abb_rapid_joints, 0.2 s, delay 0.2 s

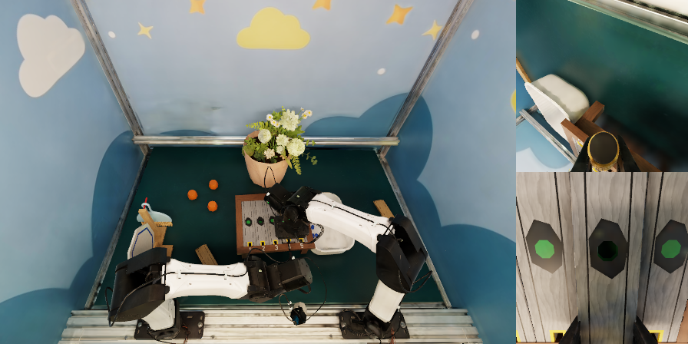R joints 46 103 81 -61 5 41, 256 -59 100, 13 1 -99, 8 -100 0, 43. L joints -78 91 56 -20 -16 91, 122 -68 100, 38 -49 -78, -14 81 -57, 19. Camera -125 58 890, 64 -1 -77, 0 -100 2
T_ROB_R: MoveAbsJ [46.4,103.2,81.0,-61.4,4.6,41.2], vmax, fine, tool0;
T_ROB_R: g_MoveTo 42.6;
T_ROB_L: MoveAbsJ [-78.4,91.1,55.9,-19.9,-15.7,90.8], vmax, fine, tool0;
T_ROB_L: g_MoveTo 18.6;

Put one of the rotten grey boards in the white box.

T_ROB_R: MoveAbsJ [45.8,104.1,83.7,-64.7,3.0,40.4], vmax, fine, tool0;
T_ROB_R: g_MoveTo 0.0;
T_ROB_L: g_MoveTo 0.2;
